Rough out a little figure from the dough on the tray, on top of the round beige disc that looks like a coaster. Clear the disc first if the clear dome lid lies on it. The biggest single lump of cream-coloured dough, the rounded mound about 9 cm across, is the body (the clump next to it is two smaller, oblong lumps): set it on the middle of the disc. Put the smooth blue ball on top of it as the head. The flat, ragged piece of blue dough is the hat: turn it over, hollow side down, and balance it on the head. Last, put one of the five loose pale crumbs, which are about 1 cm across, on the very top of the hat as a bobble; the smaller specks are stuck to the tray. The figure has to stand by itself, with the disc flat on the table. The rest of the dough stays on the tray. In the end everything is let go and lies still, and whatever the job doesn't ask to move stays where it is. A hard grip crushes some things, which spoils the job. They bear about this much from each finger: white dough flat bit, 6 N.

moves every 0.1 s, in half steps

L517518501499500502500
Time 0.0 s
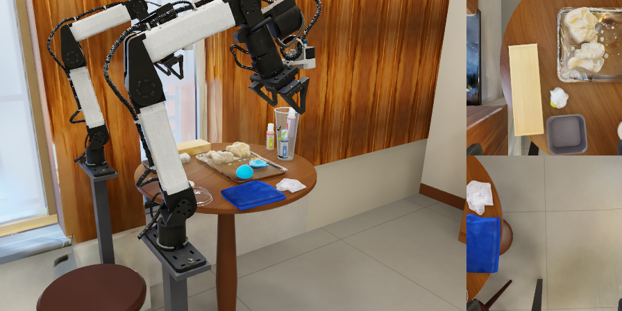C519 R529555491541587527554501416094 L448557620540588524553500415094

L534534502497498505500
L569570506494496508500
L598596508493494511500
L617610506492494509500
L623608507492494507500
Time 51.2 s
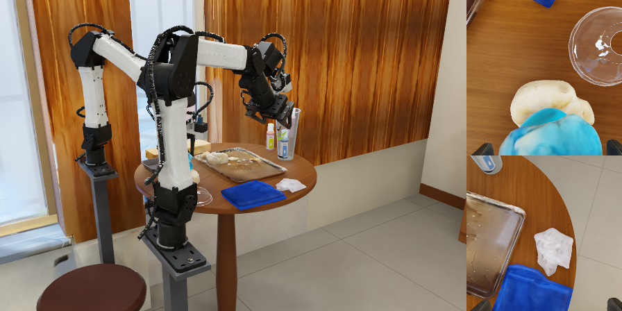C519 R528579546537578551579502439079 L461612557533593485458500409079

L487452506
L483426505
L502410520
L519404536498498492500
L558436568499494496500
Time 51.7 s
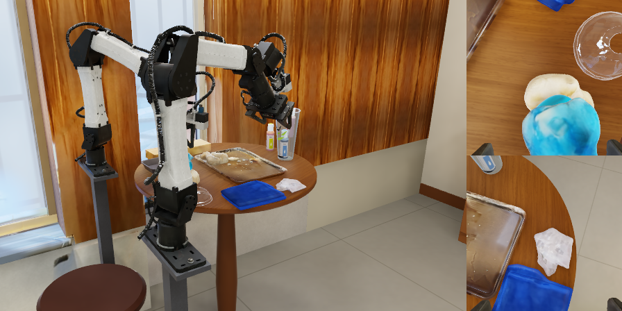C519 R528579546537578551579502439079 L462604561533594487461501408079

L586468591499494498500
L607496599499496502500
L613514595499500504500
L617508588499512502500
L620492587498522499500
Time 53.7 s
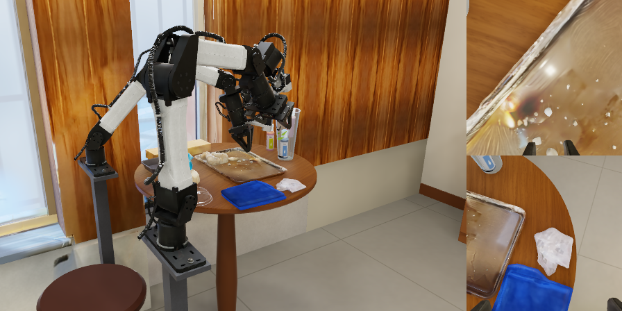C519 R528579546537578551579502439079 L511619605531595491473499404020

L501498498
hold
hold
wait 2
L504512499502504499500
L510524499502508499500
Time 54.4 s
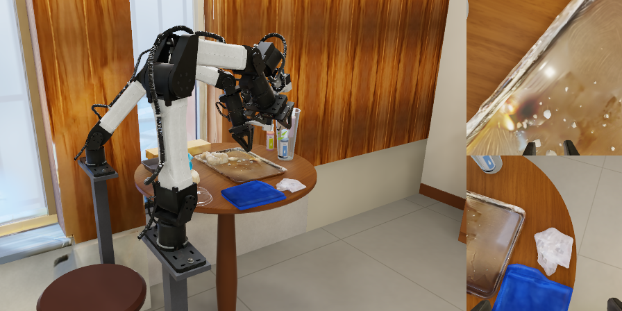C519 R528579546537578551579502439079 L512619605532594490472499404020

L511544497501512502500
L513562496501514502500
L507562496501512504500
L503552497501508502500
L499536498
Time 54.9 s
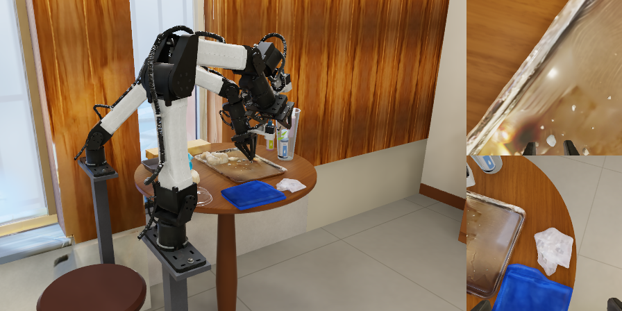C519 R528579546537578551579502439079 L515626605532594489465500406020

L497530497
L489532497
L484534496498500507500
L482534497498500509500
L482532497498500509500
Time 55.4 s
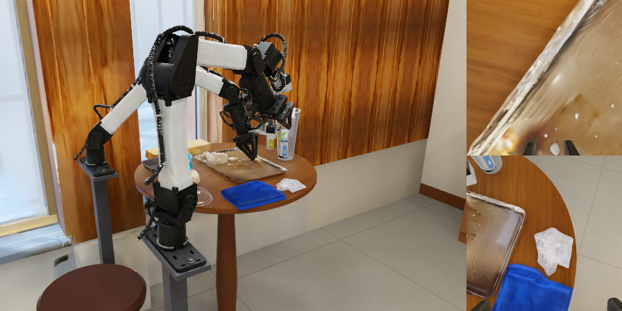C519 R528579546537578551579502439079 L516627605534593488465501406020

L482530497498500509500
L482530497498500509500
L484528496498500509500
L489520499500500506500
L494508500
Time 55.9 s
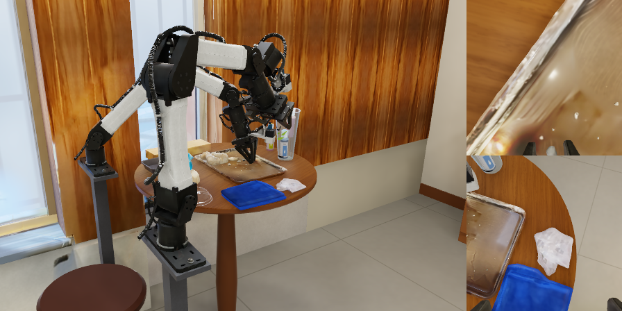C519 R528579546537578551579502439079 L515630605531594488465500406020

L494506500
L494506500
L494506500
L494506500
L494504500
L494506500
L496506499
L494506500
L494504500
L494504500
L494506500499500502485
L496504499499500502485
L493504496499500502495
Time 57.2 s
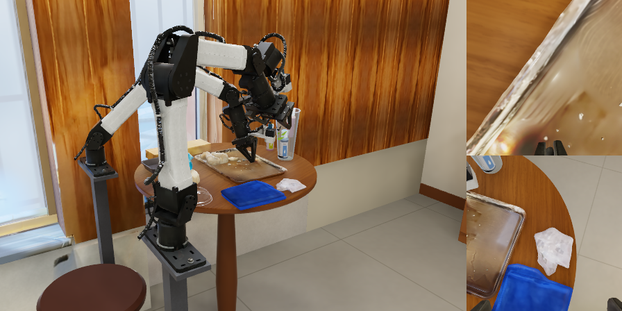C519 R528579546537578551579502439079 L515630605532594488465500406006

L493506496
L491506497
L491506498
L491490498499500504505
L491474498
L485440492
L479406487
L460370470
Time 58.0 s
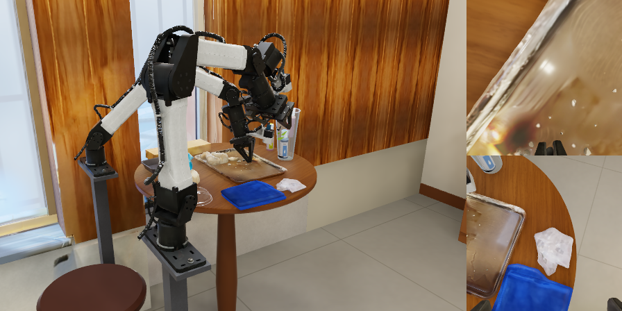C519 R528579546537578551579502439079 L511629605526596487465497406006

L449334455502498493500
L435308438502498487500
L427304430504498484500
L408348425502498487500
L391396424503498491500
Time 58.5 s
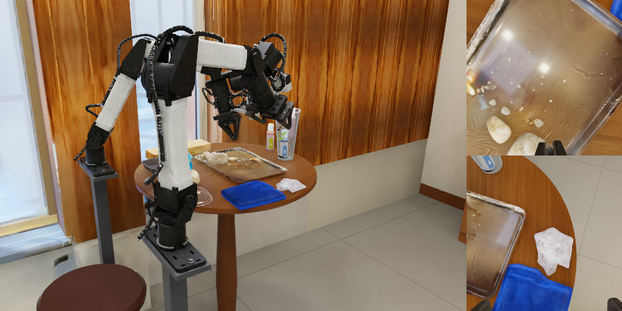C519 R528579546537578551579502439079 L497605592528595485462497408006

L378436420503498495500
L383444418503498491500
L392440418504498484500
L402434419502498479500
L409434419501496477500
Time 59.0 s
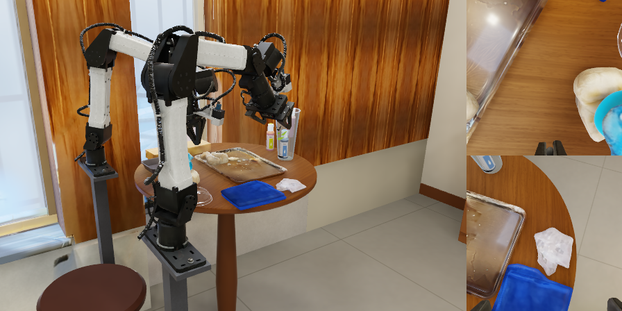C519 R528579546537578551579502439079 L467603573520597485456496410006

L410438418499496477500
L428446436500492479500
L448450451498490480500
L482456481499486482500
L501460496499486484500
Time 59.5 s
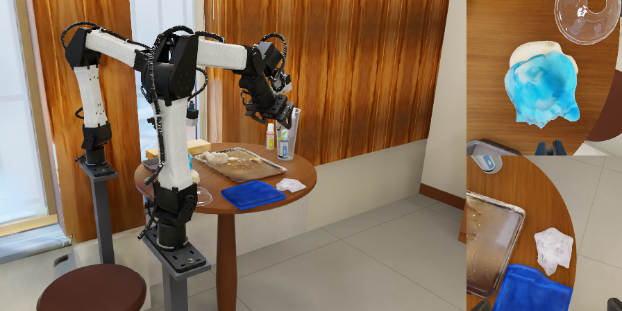C519 R528579546537578551579502439079 L452601560522596485453497412006

L512460505499488484500
L514460504499490484500
L511460503497494484500
L511460503497494484500
L511464501497496484500
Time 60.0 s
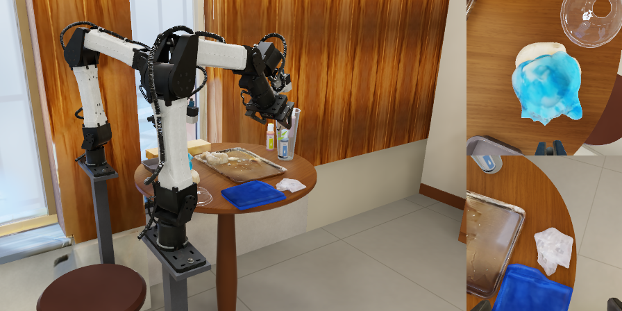C519 R528579546537578551579502439079 L452599561525596486456498410006

L510472499498496488500
L510482497500498492500
L509490495
L509492495
L509492495
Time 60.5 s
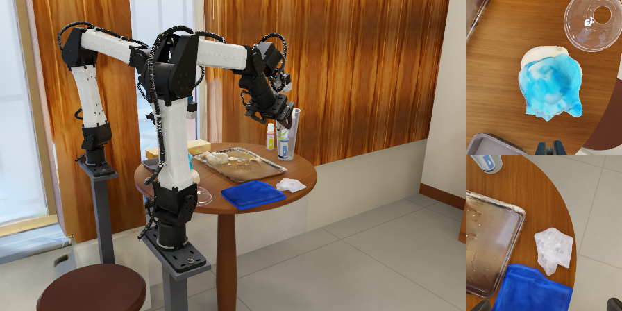C519 R528579546537578551579502439079 L453597561529595487458500409006

L509492495
L507496496
L503498497
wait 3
L513508494
L526514488
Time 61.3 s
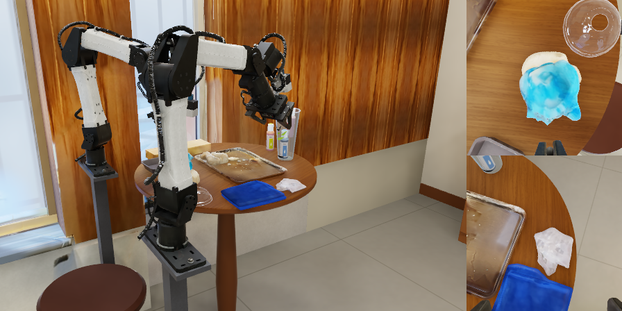C519 R528579546537578551579502439079 L454595561530594486458500409006

L542528479
L553544474
L540548480
L528542487
L515528493
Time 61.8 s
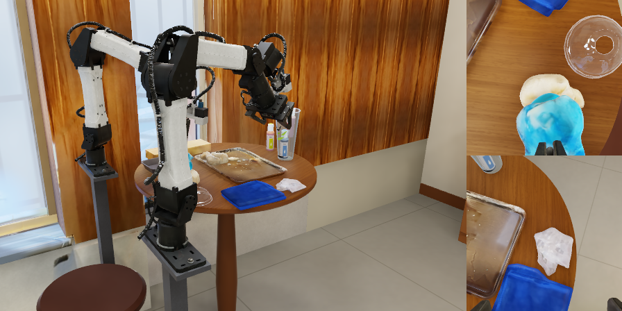C519 R528579546537578551579502439079 L462600557531594485457500410006

L506526498
L498530501
L495532504502500508500
L491532505503500510500
L489534505503500510500
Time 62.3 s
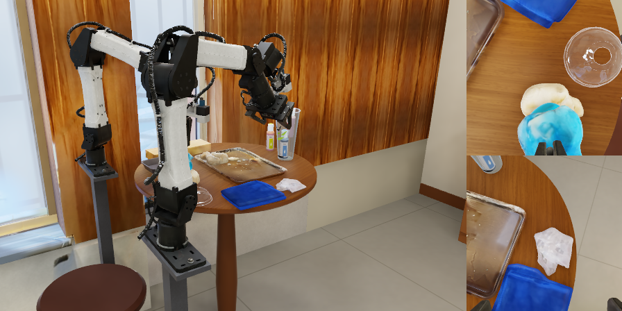C519 R528579546537578551579502439079 L463600556534593484457500410006

L489534505503500511500
L489534505503500511500
L487530506503500510500
L489520505502500508500
L495508504
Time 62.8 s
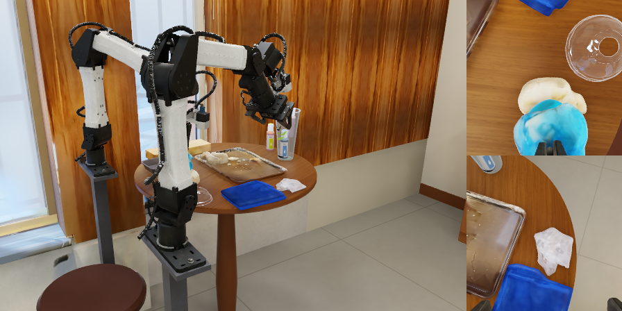C519 R528579546537578551579502439079 L462604557530594486457500410006

hold
hold
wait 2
L498498501500500500514
L498498501500500500512
L498498501500500500507
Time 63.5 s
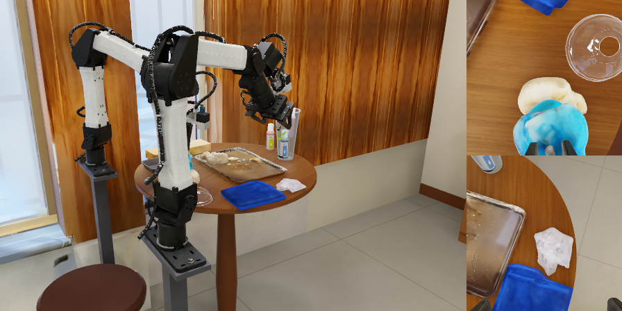C519 R528579546537578551579502439079 L462604557530594486457500410017

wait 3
L494486502
L491474505
L469440516500500500531
L449406524499500498531
L434388530498500494518
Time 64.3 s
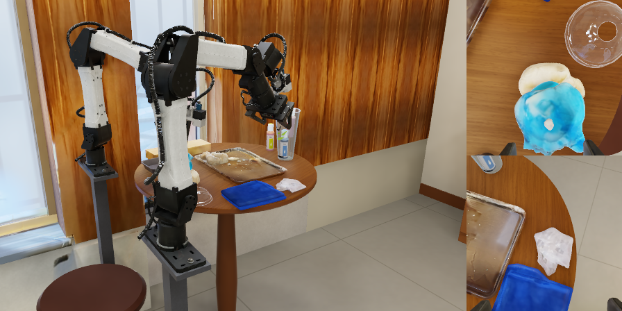C519 R528579546537578551579502439079 L457599559528595487457500410047

L426390533498500492500
L443430526
L463466517
L484484509
L493486504
